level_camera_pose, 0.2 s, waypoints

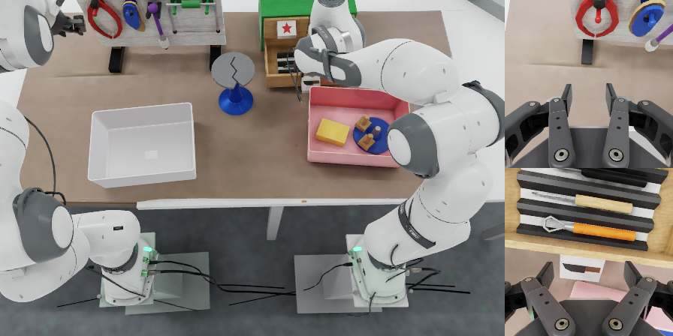R 199 1011 762, 2 99 10, 98 -4 19, 85. L -497 767 717, -4 87 49, 100 0 8, 44. Camera 1110, -1 92 38, 100 1 0
R550753440502599510598496519085 L376692429496587549600500508044

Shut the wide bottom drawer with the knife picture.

R548757437500599512600499505088
